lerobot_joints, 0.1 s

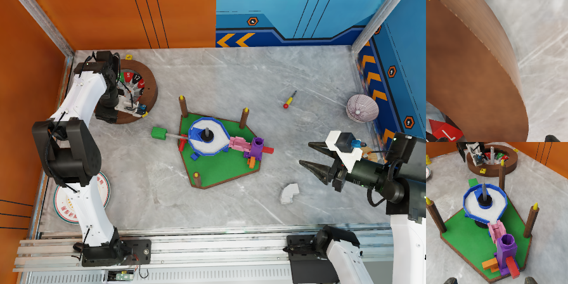R joints -16 50 54 -61 -61 -53, 212 -214 274, 51 76 -41, 84 -55 1, 46. L joints 1 131 109 -65 -15 99, 453 357 53, 4 25 -97, -99 14 -1, 66. Camera 33 21 837, 36 -1 -93, -3 -100 0
{"right_j1.pos": -16.4, "right_j2.pos": 50.4, "right_j3.pos": 54.2, "right_j4.pos": -60.6, "right_j5.pos": -60.8, "right_j6.pos": -52.9, "right_grip.pos": 50, "left_j1.pos": 0.7, "left_j2.pos": 130.8, "left_j3.pos": 109.0, "left_j4.pos": -65.4, "left_j5.pos": -14.5, "left_j6.pos": 99.5, "left_grip.pos": 71}

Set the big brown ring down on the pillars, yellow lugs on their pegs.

{"right_j1.pos": -16.4, "right_j2.pos": 50.4, "right_j3.pos": 54.2, "right_j4.pos": -60.6, "right_j5.pos": -60.8, "right_j6.pos": -52.9, "right_grip.pos": 50, "left_j1.pos": 1.0, "left_j2.pos": 131.4, "left_j3.pos": 107.9, "left_j4.pos": -63.8, "left_j5.pos": -14.3, "left_j6.pos": 99.7, "left_grip.pos": 72}
